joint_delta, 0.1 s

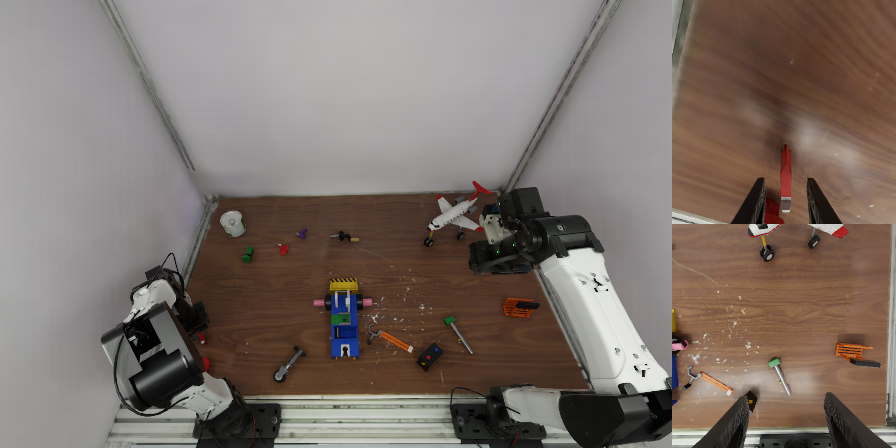R joints 6 76 88 -79 2 5, 277 -280 255, 37 1 -93, 0 -100 -1, 60. L joints 35 89 52 -54 0 4, 201 450 41, -1 0 -100, 52 -86 -1, 30. Camera -110 37 879, 64 3 -77, 1 -100 -4

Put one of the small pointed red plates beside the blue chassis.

R500500500500500500501 L500504470540499500499
